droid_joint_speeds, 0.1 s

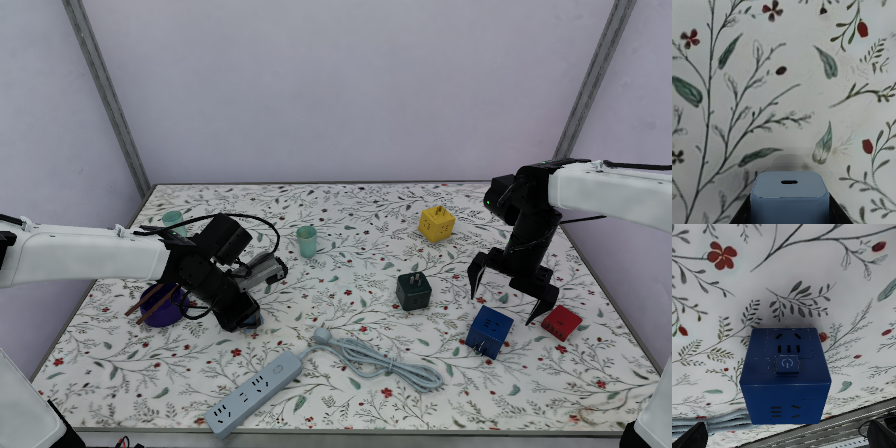R joints 19 104 79 -75 -12 53, 265 -274 90, -21 14 -97, -58 -82 0, 94. L joints -35 94 54 -30 6 18, 274 185 39, 22 -29 -93, -81 -59 0, 38. Camera -162 1 650, 76 3 -65, 2 -100 -2

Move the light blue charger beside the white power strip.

[0.00, 0.00, 0.00, 0.00, 0.00, 0.00, 0.00, 0.02, 0.01, 0.01, -0.01, 0.02, 0.04, 0.75]
